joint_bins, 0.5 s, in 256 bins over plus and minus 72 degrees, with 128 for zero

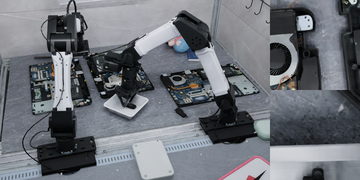R joints 61 118 82 -47 3 18, 205 44 25, 9 7 -99, 67 -74 0, 36. L joints -14 125 100 -35 -5 -10, 527 202 78, 49 -2 -87, -2 -100 1, 43. Camera -885 269 880, 79 -19 -58, -23 -97 0

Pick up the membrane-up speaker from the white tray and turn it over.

128 130 127 131 128 129 94 126 131 133 124 127 127 118
